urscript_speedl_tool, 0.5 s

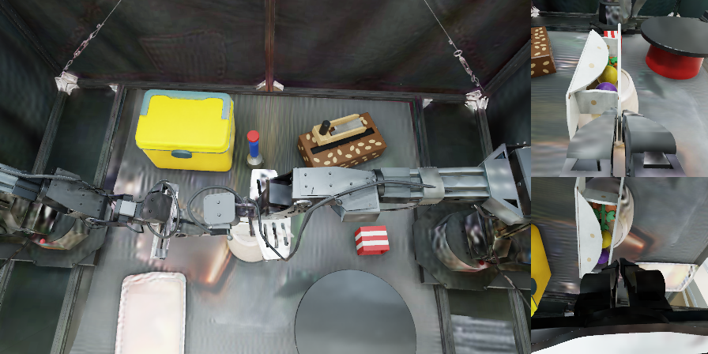R -24 660 163, -35 94 -4, 11 0 -99, 0. L -117 735 178, 91 40 -7, -6 -4 -100, 3. Camera 871, 0 93 37, 100 0 0

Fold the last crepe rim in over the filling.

speedl(in_tool([0.006, 0.011, 0.023, 0.00, -0.01, 0.00]), a=5) # right
rq_move(255) # right
speedl(in_tool([0.001, -0.007, 0.000, 0.02, 0.00, -0.01]), a=5) # left
rq_move(255) # left
